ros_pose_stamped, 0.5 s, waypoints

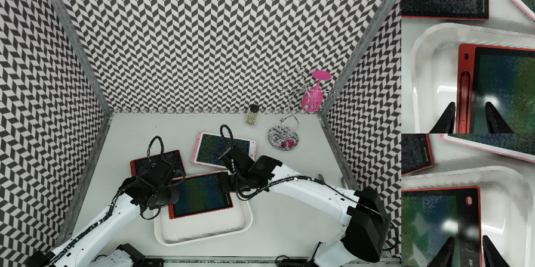R 248 -12 135, 28 30 -91, 15 -95 -27, 33. L 207 183 129, 34 -17 -92, 24 -94 26, 34. Camera -120 75 882, 63 0 -77, 1 -100 0
right_pose: {position: {x: 0.2482, y: -0.0120, z: 0.1345}, orientation: {x: -0.976, y: -0.054, z: -0.151, w: 0.147}}
right_gripper: {position: 0.0332}
left_pose: {position: {x: 0.2071, y: 0.1830, z: 0.1294}, orientation: {x: 0.971, y: 0.139, z: 0.161, w: 0.109}}
left_gripper: {position: 0.0338}

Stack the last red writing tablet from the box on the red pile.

right_pose: {position: {x: 0.3074, y: 0.0403, z: 0.1492}, orientation: {x: -0.963, y: -0.088, z: -0.150, w: 0.206}}
left_pose: {position: {x: 0.2793, y: 0.1879, z: 0.1471}, orientation: {x: 0.970, y: 0.101, z: 0.169, w: 0.143}}
left_gripper: {position: 0.0329}
